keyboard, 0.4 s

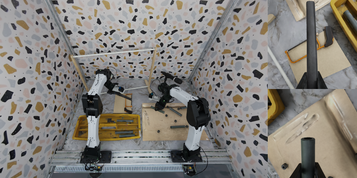R 197 801 455, -37 92 -14, 48 32 82, 19. L -111 736 552, 55 83 -8, -43 20 -88, 14. Camera 894, 1 77 64, 100 -1 0

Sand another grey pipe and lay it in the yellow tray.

R> a6 r12 w9 k6 e14 j6 x19 L> x14
